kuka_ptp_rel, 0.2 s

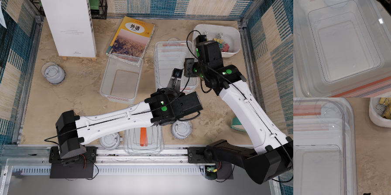R joints 21 79 70 -43 8 16, 352 -195 206, 60 9 -79, 7 -100 -6, 44. L joints -73 111 104 -57 -35 -51, 233 -106 201, 64 -17 -75, -24 -97 1, 0. Camera 1 3 877, 30 -2 -96, 0 -100 3

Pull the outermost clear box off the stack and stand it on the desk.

R: PTP_REL {A1 -0.14, A2 -0.03, A3 -0.10, A4 0.10, A5 -0.09, A6 -0.11}
R: GRIP(44.0)
L: PTP_REL {A1 0.03, A2 0.04, A3 0.07, A4 -0.02, A5 0.01, A6 0.05}
